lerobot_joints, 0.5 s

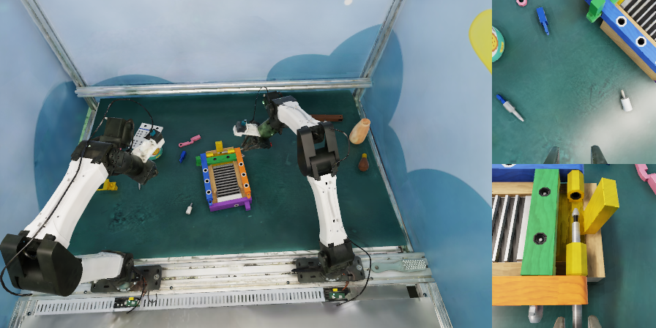R joints 15 140 115 -60 -45 -83, 443 -67 60, -11 70 -70, 99 17 1, 15. L joints -11 72 64 -59 10 22, 272 221 189, 35 -24 -90, -57 -82 0, 21. Camera -196 -40 946, 54 -3 -84, -5 -100 0
{"right_j1.pos": 15.0, "right_j2.pos": 140.0, "right_j3.pos": 115.5, "right_j4.pos": -59.9, "right_j5.pos": -45.1, "right_j6.pos": -83.3, "right_grip.pos": 16, "left_j1.pos": -11.0, "left_j2.pos": 71.9, "left_j3.pos": 64.5, "left_j4.pos": -59.4, "left_j5.pos": 10.3, "left_j6.pos": 21.7, "left_grip.pos": 23}

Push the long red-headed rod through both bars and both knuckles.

{"right_j1.pos": 6.0, "right_j2.pos": 137.1, "right_j3.pos": 118.4, "right_j4.pos": -69.7, "right_j5.pos": -48.6, "right_j6.pos": -88.0, "right_grip.pos": 15, "left_j1.pos": -11.0, "left_j2.pos": 71.9, "left_j3.pos": 64.5, "left_j4.pos": -59.4, "left_j5.pos": 10.3, "left_j6.pos": 21.7, "left_grip.pos": 23}
